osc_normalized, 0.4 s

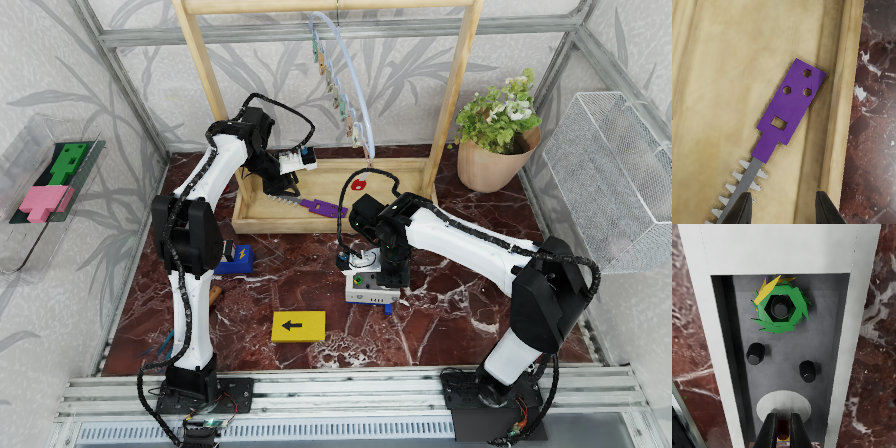R 210 -101 118, -1 -1 -100, 99 -10 -1, 7. L 471 121 138, 13 -50 -85, -99 -13 -7, 36. Camera -145 2 867, 56 1 -83, -2 -100 -3

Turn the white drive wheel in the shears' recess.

[-0.001, 0.001, 0.000, 0.000, 0.000, 0.000, 0.97, 0.068, -0.041, -0.180, -0.119, 0.028, -0.094, 0.22]
